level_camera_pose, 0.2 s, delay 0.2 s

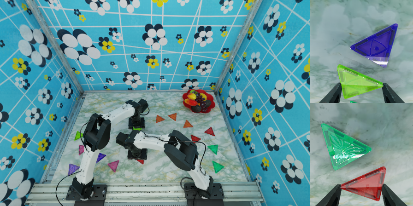R -98 861 287, 1 100 -1, 100 -1 -3, 62. L -118 858 479, 0 100 -1, 100 0 6, 62. Camera 898, 0 77 64, 100 0 0
R475715322501600499600499497062 L471714370500600499600500506062

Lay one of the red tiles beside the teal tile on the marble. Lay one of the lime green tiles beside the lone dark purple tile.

R472717321501600499600499498050 L473717369499600498600501503050
